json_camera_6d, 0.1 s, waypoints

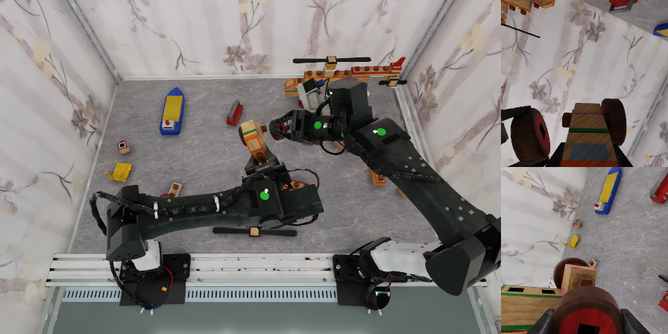R 71 -92 701, -81 -6 58, 58 8 81, 51. L 27 -33 703, -12 -75 65, -92 32 20, 31. Camera 879, -2 -47 -88
{"right": {"position": [0.071, -0.092, 0.701], "rotation": [0.094, -0.995, 0.026, 0.578, 0.076, 0.813], "gripper": 0.051}, "left": {"position": [0.027, -0.033, 0.703], "rotation": [0.360, 0.578, 0.732, -0.925, 0.323, 0.200], "gripper": 0.031}}

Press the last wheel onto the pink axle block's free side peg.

{"right": {"position": [0.063, -0.103, 0.693], "rotation": [0.101, -0.995, -0.006, 0.547, 0.050, 0.836], "gripper": 0.010}, "left": {"position": [0.027, -0.037, 0.699], "rotation": [0.372, 0.552, 0.746, -0.919, 0.334, 0.211], "gripper": 0.000}}
